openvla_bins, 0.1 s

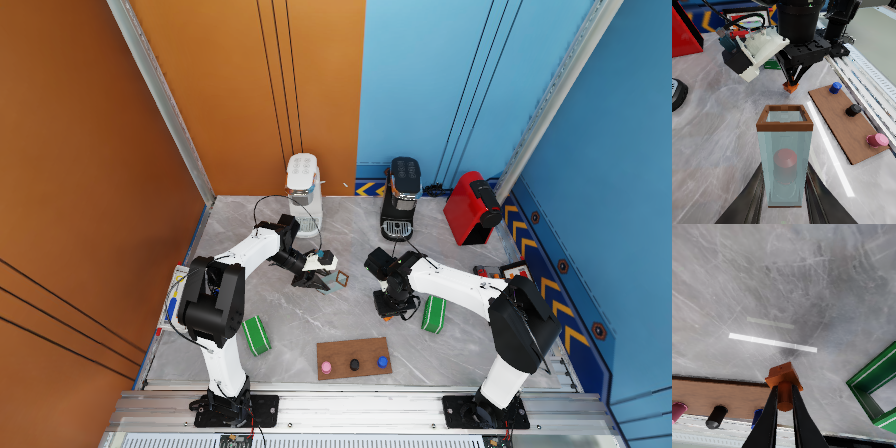R 150 254 856, -4 63 77, 98 -12 14, 15. L -24 165 851, 77 55 34, -26 75 -61, 37. Camera 877, 0 -64 -76

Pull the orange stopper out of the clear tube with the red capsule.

128 129 129 128 127 128 0 128 128 128 128 128 128 0
